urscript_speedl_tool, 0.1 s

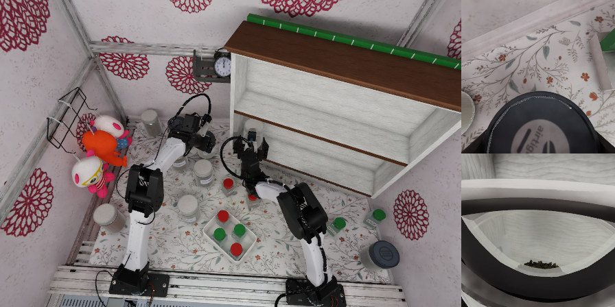R 101 816 634, 13 8 99, 99 -2 -13, 93. L -102 891 682, 31 76 56, 87 0 -49, 87. Camera 982, 1 82 57, 100 -1 0

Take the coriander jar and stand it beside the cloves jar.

speedl(in_tool([-0.004, 0.019, -0.125, -0.03, -0.01, -0.01]), a=5) # right
rq_move(1) # right
speedl(in_tool([0.048, 0.001, -0.083, -0.02, -0.03, -0.02]), a=5) # left
rq_move(53) # left
